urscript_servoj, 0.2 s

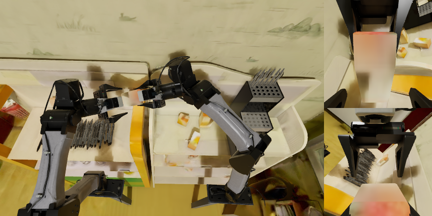R joints 45 106 121 -42 -42 -60, 267 124 398, -3 94 -35, 77 24 59, 53. L joints 3 61 79 -55 52 70, 257 191 378, 52 -76 -38, -77 -24 -58, 91. Camera -106 34 910, 54 0 -84, 5 -100 2
servoj([0.7931, 1.8542, 2.1039, -0.7416, -0.7411, -1.0534]) # right
rq_move(107) # right
servoj([0.0478, 1.0604, 1.3822, -0.9643, 0.9154, 1.2303]) # left
rq_move(3) # left

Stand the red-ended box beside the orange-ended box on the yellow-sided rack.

servoj([0.7929, 1.8556, 2.1083, -0.7445, -0.7411, -1.0557]) # right
rq_move(218) # right
servoj([-0.0471, 1.0644, 1.3502, -0.8524, 0.8080, 1.1418]) # left
rq_move(0) # left
